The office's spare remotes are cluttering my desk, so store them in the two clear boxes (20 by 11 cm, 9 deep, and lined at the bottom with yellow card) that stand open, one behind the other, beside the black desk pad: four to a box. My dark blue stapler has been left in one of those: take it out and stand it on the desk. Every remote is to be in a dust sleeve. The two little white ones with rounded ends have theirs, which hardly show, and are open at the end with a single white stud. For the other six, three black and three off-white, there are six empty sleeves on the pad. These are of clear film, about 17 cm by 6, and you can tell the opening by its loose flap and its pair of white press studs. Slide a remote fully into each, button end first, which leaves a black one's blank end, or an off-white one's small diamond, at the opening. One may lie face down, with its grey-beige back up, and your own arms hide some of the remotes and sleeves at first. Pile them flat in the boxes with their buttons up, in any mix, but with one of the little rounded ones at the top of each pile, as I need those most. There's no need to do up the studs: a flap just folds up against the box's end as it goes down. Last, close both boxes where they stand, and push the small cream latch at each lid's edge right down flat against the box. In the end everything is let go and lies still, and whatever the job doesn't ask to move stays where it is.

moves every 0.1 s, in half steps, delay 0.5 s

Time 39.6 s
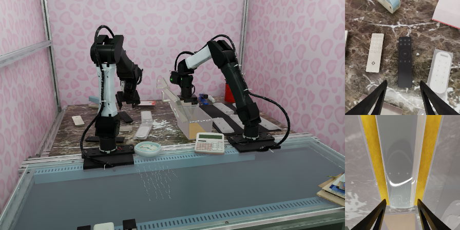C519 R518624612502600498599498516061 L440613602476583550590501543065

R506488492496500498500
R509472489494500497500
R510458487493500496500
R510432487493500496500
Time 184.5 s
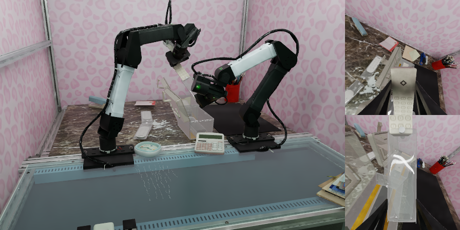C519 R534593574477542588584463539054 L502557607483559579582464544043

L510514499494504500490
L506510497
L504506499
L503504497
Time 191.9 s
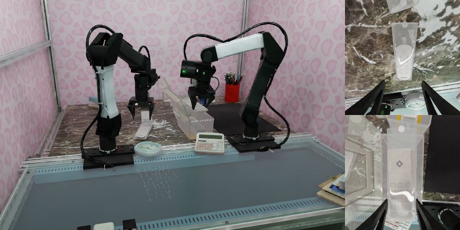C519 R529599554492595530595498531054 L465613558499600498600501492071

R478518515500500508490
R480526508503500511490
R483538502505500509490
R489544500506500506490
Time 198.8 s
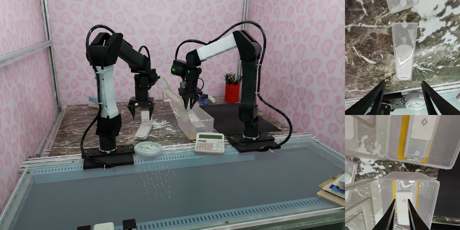C519 R519609581492599514595503531023 L465613558499600498600501492071

R514530500504502490500 L503584492497500500500
R511524500503502492500 L502576490496500501500
R523508495500502486500 L502554493
R534492489498502480500 L500540494499500501500
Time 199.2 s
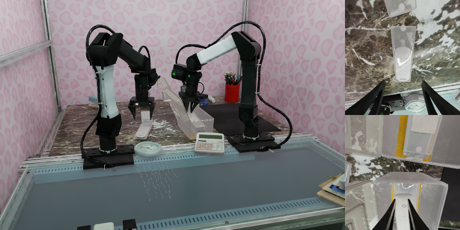C519 R519612580492599514595504531023 L466615560501600502600499492071

R536458491496502482500 L500530492
R531426498499500484500 L500526492
R551410518502494493500 L497524489
R577406531503488497500 L497520489494500503500
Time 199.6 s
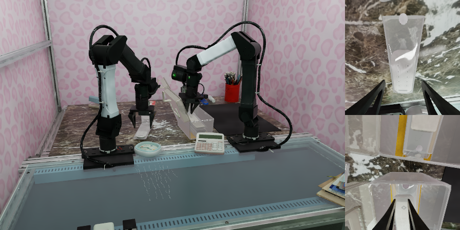C519 R519613580492599514595503531023 L466625558500600499600500492071

R624418539503490497500 L496520487494500503500
R645432538503488497500 L497518489494500503500
R659450522502486496500 L497516489
R665466505500482494500 L497514489
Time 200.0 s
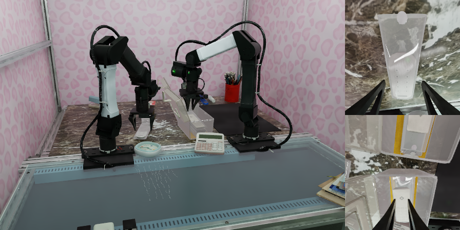C519 R520603580495599513595501532023 L466626558501600500600499492071

R666482477499482493500 L499510493
R664490460500480494500 L500504497
R623498454500486494500
R586504459502494496500
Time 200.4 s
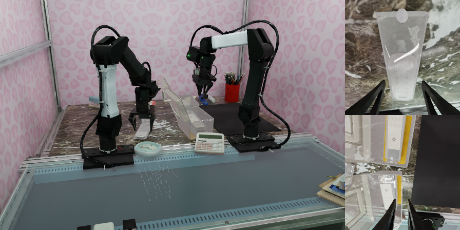C519 R541589590491598517595503530023 L466628558500600499600500492071

R544512471499494496500
R529516478496498498500
R516516488
R507516490
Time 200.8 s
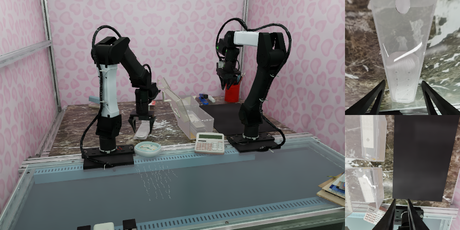C519 R570583588493597522596501527023 L466629557499600498600500492071

R503516492496498498500
R502516493
R502514493
R502514493
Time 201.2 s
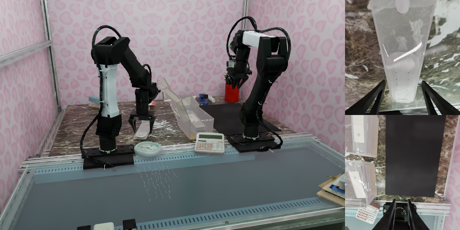C519 R575583585493597524596500528023 L466629557500600498600500492071

R502512496
R501506499
hold
hold
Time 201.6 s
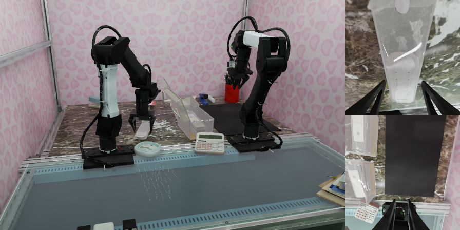C519 R575583585493597523596500529023 L466629557500600498600500492071

hold
R479504512501510501540
R456506523500518503540
R409516524497518503525
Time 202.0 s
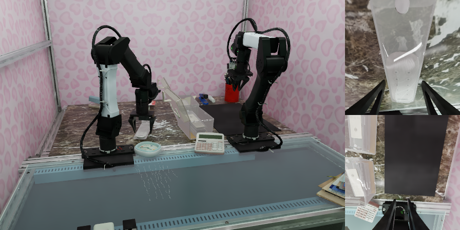C519 R576585584493597522596500529023 L466629557500600498600500492071

R379526521496518501505
R361528508499518501500
R360526498503520503500
R362524483507522504500
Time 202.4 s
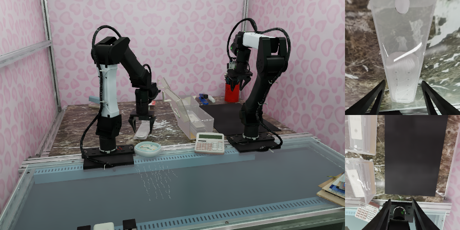C519 R572585585492597522596501529062 L466629557500600498600500492071

R363526473510520504500
R369534462511516506500
R374542455513514507500
R406552465510510507500
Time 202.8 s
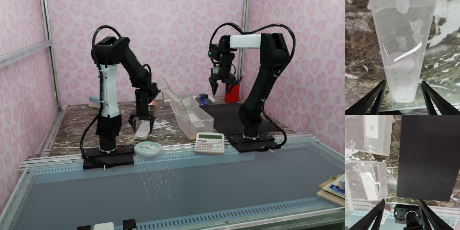C519 R551591583493599516595502532067 L466629557500600498600500492071

R437566477508506506500
R473570495507508502500
R490568504507506499500
R494556508507506499500
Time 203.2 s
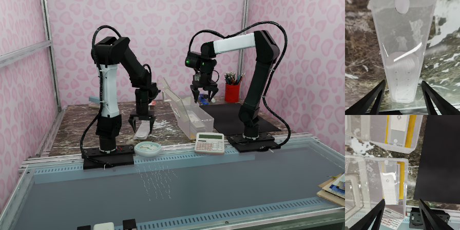C519 R530598573493598516594501534067 L466629557500600498600500492071

R496548510506504497500
R500536508504504496500
R504528507503502494500
R506520506503502494500
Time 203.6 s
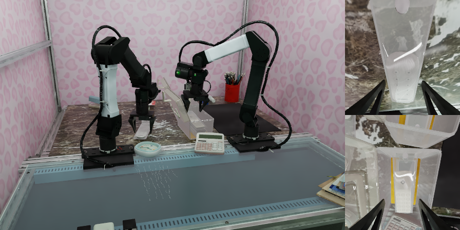C519 R524609568492598517594502533067 L466629557500600498600500492071

R506518506503502494500
R504516504503502494500
R504516504503502494500
R503510506503502494500
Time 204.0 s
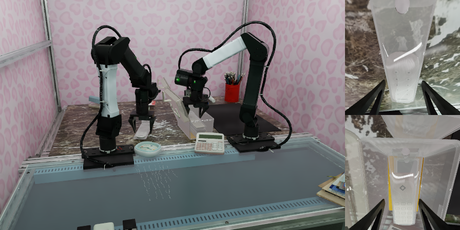C519 R524614568492598517594502533067 L466629557500600498600500492071

R503506506504502496500
R504502504
hold
hold
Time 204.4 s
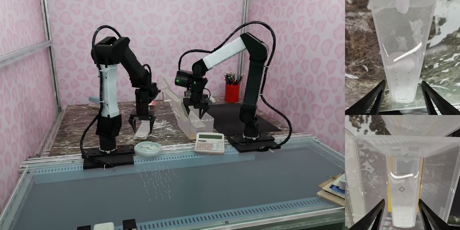C519 R524616568493598517594501533067 L466629557500600498600500492071

hold
hold
hold
hold
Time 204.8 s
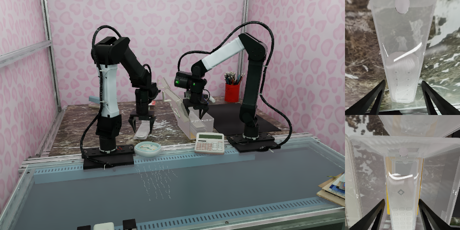C519 R524616569494598519595499532067 L466629557500600498600500492071

R501500499499500499460
R501500499500500500460
R501500499500500500460
R501500499500500500460
R500500500500500500460
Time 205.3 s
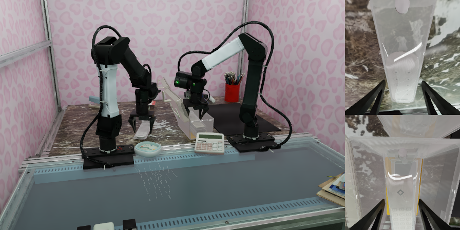C519 R524616569494598519595499532067 L466629557500600498600500492071

hold
R501500499
R502498496
R503498494
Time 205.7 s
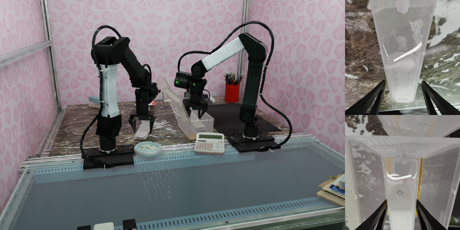C519 R524617569495598519595499532054 L466629557500600498600500492071

R503498492
R503498492
R503496492
R506498492493502498490
R507502490487502498490
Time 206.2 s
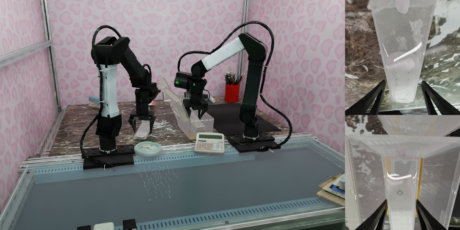C519 R524617569495598519595499532054 L466629557500600498600500492071

R506504492482502498490
R504508490476502495490
R504510493477504494490
R503512494479504492490
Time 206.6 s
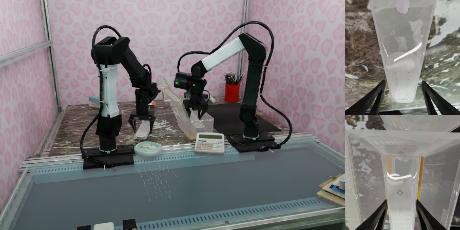C519 R524617568495598520595498532054 L466629557500600498600500492071

R506514492483502494490
R506512492485500495490
R506512492486500497514
R506512492487500495511
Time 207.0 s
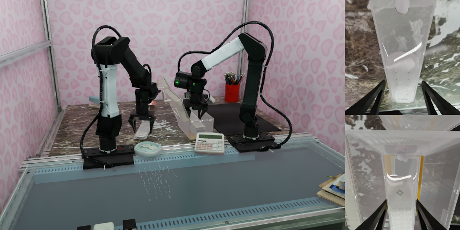C519 R524617569496599516595499530054 L466629557500600498600500492071

R506510492487500495510
R504508493490498496500
R499500496494498500500
R496496498
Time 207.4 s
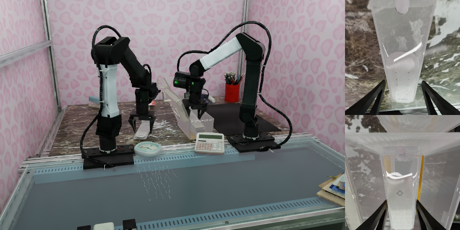C519 R524617569496599513596500529054 L466629557500600498600500492071

R500488497497498500500
R506480497497500497500
R511456497499500496500
R516438496499500493500
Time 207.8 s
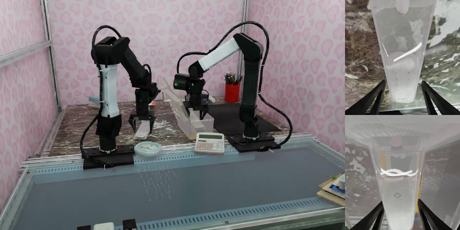C519 R525619567500600508596498529064 L466629557500600498600500492071

R516412499499498496500
R517394503501494499500
R542394529503490503500
R565406551503486506500
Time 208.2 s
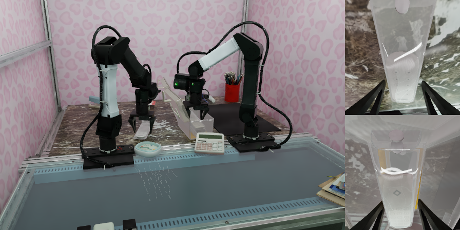C519 R526617567501600506595497530064 L466629557500600498600500492071

R606428564504488504500
R624440566504486504500
R638450551507484504500
R646460537508482503500
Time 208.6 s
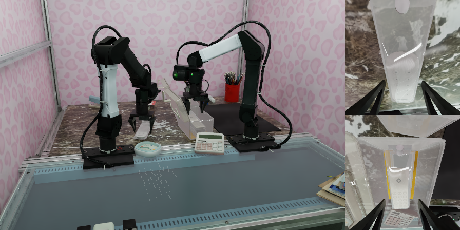C519 R526604569500600506595498531064 L466629557500600498600500492071

R647466514511478503500
R644468503514476503500
R608472494517484503500
R572476492517490503500
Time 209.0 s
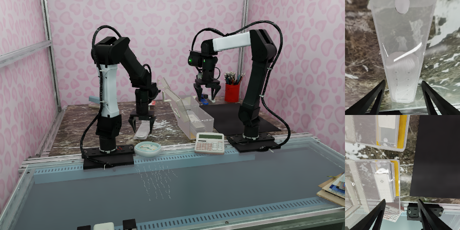C519 R545593582497600508596501528064 L466629557500600498600500492071

R534486492513492502500
R518492496510496502500
R509498497506496500500
hold
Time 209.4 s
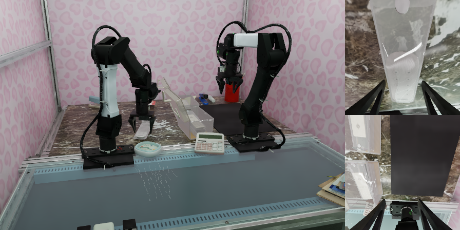C519 R571587586495599516597501526064 L466629557500600498600500492071

hold
hold
hold
hold
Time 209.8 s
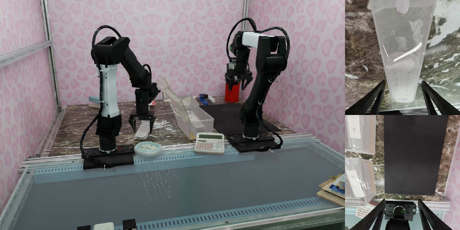C519 R576584585494598521596500528064 L466629557500600498600500492071

hold
R498500504
R498500504
R498500504
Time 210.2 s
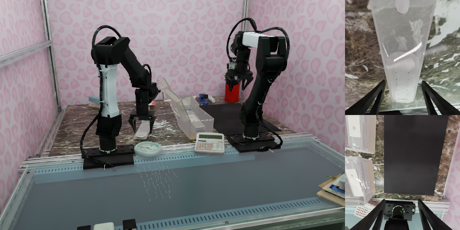C519 R576585584494598520595499530064 L466629557500600498600500492071

hold
hold
hold
hold
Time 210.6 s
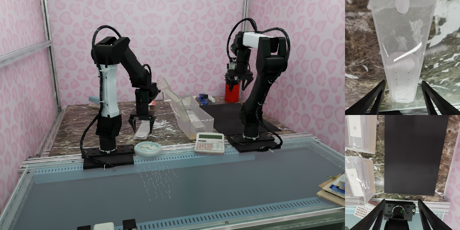C519 R576585584494598521595500530064 L466629557500600498600500492071

hold
R474502519500510503460
R448502536500520506460
R397512549497518506478
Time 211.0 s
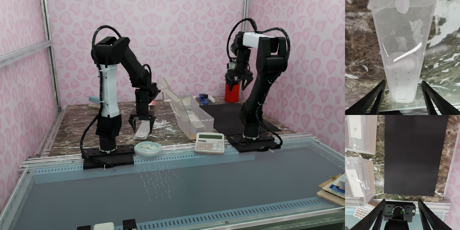C519 R576585585494597522595500530064 L466629557500600498600500492071

R366514557497518503500
R345518546501516501500
R341522533503518500500
R341530511506520500500
R342536497508518500500
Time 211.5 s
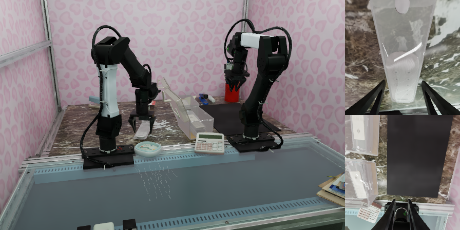C519 R568587586492598518596503529024 L466629557500600498600500492071

R357550484510514502500
R374562482510510502500
R421564493510508502500
R456566503508506500500
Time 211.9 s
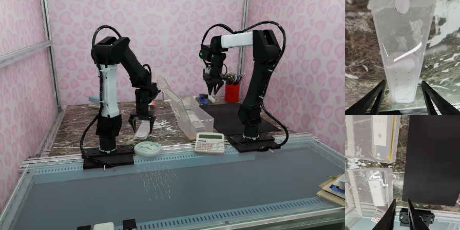C519 R541593588493599513595503531023 L466629557500600498600500492071

R491560508507506496500
R504554510506506494500
R507540507506506494500
R510528504504504493500
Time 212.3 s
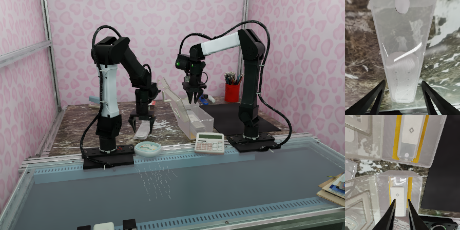C519 R520603582493599513594503533023 L466629557500600498600500492071

R508520503506504494500
R507518502506504494500
R508518500504502493500
R506516500506502494500
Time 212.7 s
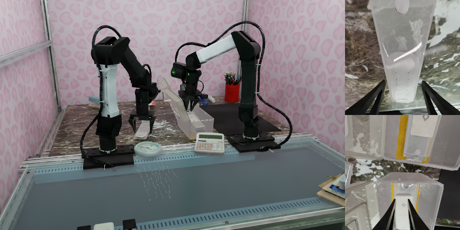C519 R519611581493599514595503531023 L466629557500600498600500492071

R507518499503502494500
R510520499502502493500
R510520499502502493500
R510518499502502493500
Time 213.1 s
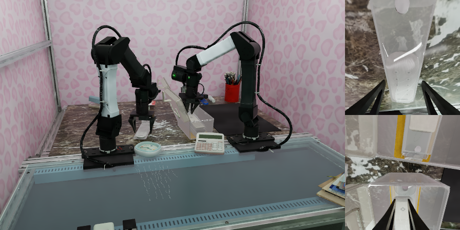C519 R519613581493599514595502530023 L466629557500600498600500492071

R510518499502502493500
R510518499502502493500
R520502492499502487500
R529486486496500484500
